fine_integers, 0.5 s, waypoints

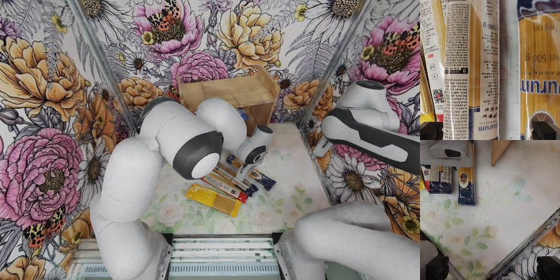R 309 -394 319, 0 0 -100, 74 -67 0, 78. L 320 -136 85, -17 12 -98, 74 -65 -21, 77. Camera -131 58 881, 65 -1 -76, -1 -100 0
30917,-39435,31904,-28719,-12697,-95,7800,31975,-13605,8457,-26920,-12232,1584,7742

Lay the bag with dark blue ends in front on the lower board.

30921,-39434,31909,-28730,-12674,-72,7768,32019,-11049,9124,-26773,-12058,1371,7800
